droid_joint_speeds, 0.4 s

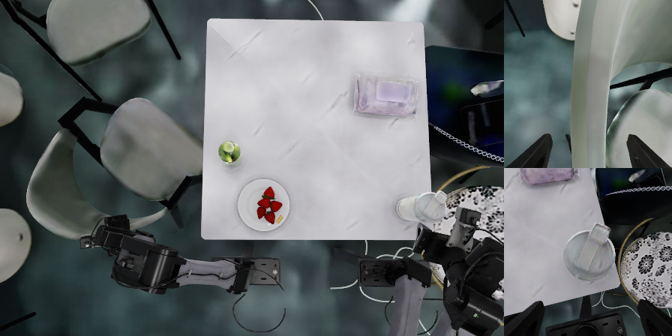R joints -28 32 58 -81 -8 -13, 128 -257 225, 56 -14 -82, -22 -98 1, 91. L joints 75 128 50 33 -3 -23, 106 665 -72, 13 68 -72, 97 5 22, 74. Camera 155 191 1136, 14 1 -99, 1 -100 -1

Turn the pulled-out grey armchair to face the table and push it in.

[0.03, 0.00, 0.00, 0.01, 0.02, 0.03, 0.00, 0.00, 0.01, 0.00, 0.00, -0.01, 0.00, 0.19]
